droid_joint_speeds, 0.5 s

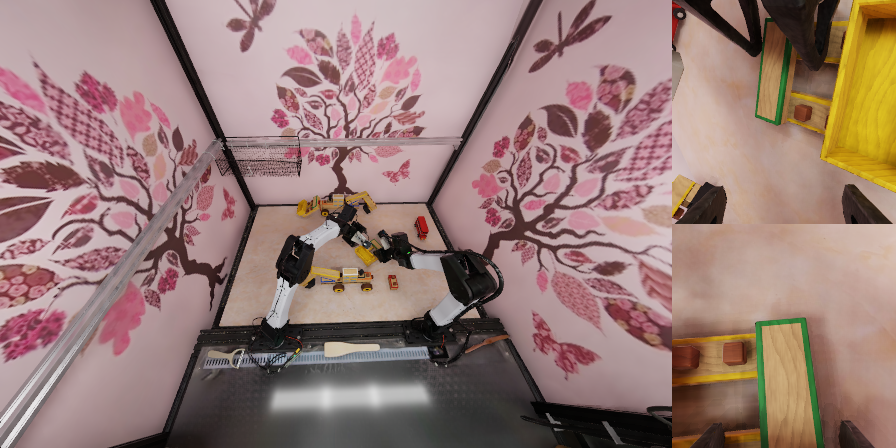R joints 16 95 39 10 -7 -10, 374 -175 35, 62 31 -72, 47 -88 2, 64. L joints -35 126 103 -33 23 100, 411 -71 100, 19 -61 -77, -53 59 -61, 65. Camera -140 80 871, 64 -3 -77, -4 -100 0

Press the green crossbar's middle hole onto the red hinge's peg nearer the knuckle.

[-0.04, 0.08, 0.11, -0.05, -0.10, -0.12, 0.31, 0.00, 0.00, 0.00, 0.00, 0.00, 0.00, 0.30]
